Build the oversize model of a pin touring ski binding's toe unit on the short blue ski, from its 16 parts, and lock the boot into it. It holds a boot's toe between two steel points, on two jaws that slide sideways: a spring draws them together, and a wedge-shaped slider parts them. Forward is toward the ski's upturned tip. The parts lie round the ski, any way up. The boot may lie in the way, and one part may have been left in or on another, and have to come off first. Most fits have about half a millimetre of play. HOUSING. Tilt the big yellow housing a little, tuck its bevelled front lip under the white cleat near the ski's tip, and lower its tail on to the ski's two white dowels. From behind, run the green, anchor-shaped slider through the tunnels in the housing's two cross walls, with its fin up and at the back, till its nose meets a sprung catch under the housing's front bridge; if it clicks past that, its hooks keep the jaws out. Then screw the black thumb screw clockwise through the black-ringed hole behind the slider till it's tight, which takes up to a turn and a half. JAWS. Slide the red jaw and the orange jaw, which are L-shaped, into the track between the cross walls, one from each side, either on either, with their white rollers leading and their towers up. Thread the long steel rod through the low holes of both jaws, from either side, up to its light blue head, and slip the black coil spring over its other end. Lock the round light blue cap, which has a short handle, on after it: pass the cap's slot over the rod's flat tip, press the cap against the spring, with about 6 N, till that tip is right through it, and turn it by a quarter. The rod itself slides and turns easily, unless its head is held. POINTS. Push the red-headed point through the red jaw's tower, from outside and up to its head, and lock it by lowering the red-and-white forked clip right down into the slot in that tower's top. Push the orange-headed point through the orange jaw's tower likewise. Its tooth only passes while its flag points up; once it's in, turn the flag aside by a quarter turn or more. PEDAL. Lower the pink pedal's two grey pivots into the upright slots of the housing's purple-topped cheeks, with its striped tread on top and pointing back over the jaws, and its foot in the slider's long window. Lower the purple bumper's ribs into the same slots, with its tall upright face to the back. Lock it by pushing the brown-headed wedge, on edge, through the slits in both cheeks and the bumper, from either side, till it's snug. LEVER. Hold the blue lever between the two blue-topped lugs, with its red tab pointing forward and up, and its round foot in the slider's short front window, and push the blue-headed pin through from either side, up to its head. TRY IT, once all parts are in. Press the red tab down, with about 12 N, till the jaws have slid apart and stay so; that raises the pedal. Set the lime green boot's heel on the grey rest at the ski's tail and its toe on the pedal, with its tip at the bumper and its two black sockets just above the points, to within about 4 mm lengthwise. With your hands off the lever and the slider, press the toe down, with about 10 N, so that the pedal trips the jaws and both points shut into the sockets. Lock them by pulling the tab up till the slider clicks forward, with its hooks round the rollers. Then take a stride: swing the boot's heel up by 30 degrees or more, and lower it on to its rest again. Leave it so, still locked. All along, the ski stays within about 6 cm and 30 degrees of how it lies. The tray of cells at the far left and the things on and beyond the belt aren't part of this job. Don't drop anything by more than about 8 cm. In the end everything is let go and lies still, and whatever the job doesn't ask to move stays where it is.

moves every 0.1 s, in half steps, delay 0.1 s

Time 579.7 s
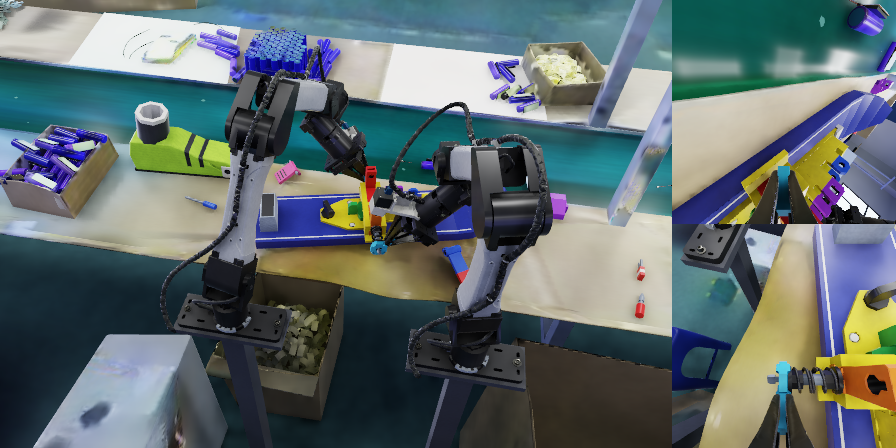C548 R527727439433574495493501600006 L523731489564573478576435505009

R498500488 L500500498
R498500488
R498500488
R498500488
R498500488
R498500488
R498500488
R500500490498500502516 L500500500500500500517
R501500494498500500516 L500500500500500500517
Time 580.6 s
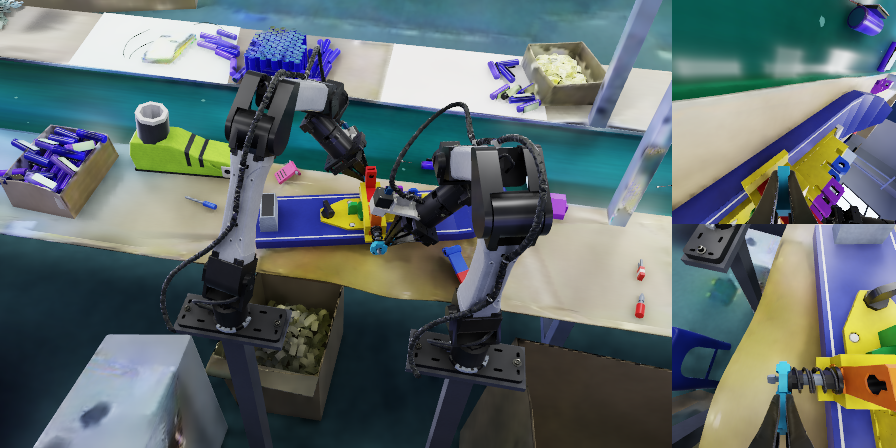C548 R528727440434575495493501600009 L523731489564573477576435505011

R501500492498500500513 L500500502502500502514
R489494483495498507500 L497506505
R487492484493498509500 L497506505
R485490484493498509500 L497506505
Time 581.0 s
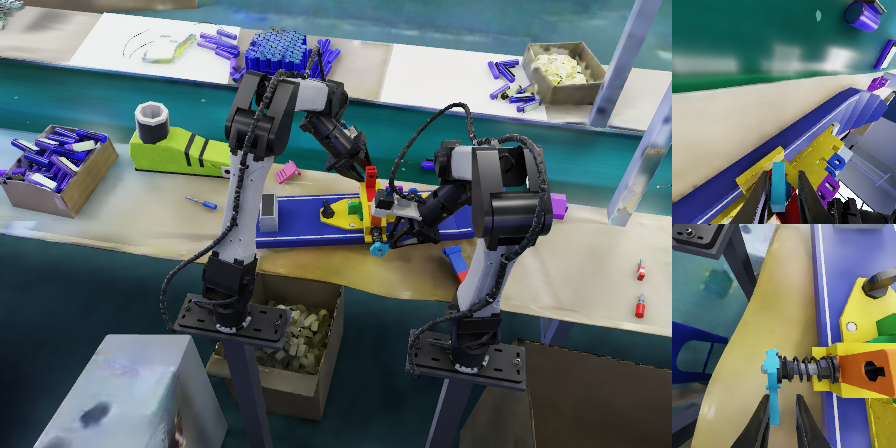C548 R529728441437578497494499600022 L523730488565572476575434506025

R485490484494498511500 L497506505
R485490484494498511500 L497506505
R487490484493498509500 L497506505505500503500
R487492484493498509500 L497506505
R488492486495498509500 L497506505505500503500
R488492490495500509500 L497506505505500503500
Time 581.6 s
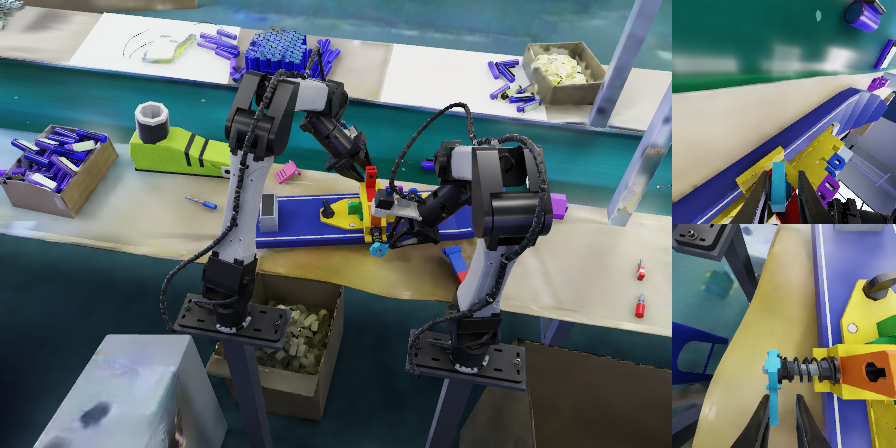C548 R529728440436577496493499600022 L523730488565572476575434506025

R493494491497500507500 L497506505505500503500
R495496493 L497506505505500503500
R497498494 L497506505505500503500
R499500494 L497506505505500503500
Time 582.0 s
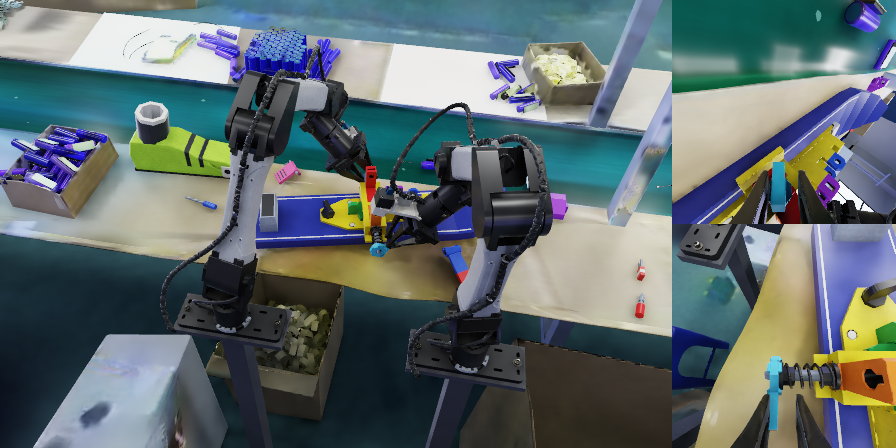C548 R528727440433574496493500600022 L523730488565572476575434506025

R501502496 L497506505505500503500
R503502495 L497506505505500503500
R503502495 L497506505505500503500
R503502495 L497506505505500503500
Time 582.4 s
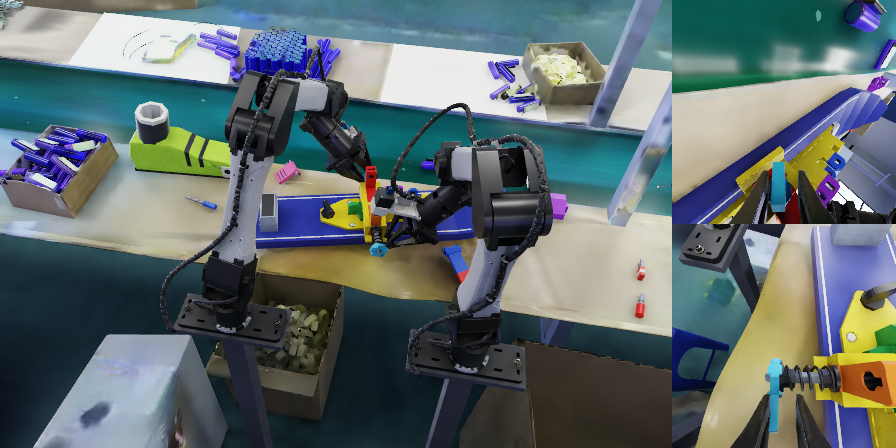C548 R528727440433574496493499600022 L523730488565572476575434506025

R504504497 L497506505505500503500
R504504497 L497506505505500503500
R504504497 L497506505505500503500
R504504497 L497506505505500503500
R504504497 L497506505505500503500
R504504497 L497506505505500503500
R504504497 L497506505505500503500
R502504498 L497506505505500503500
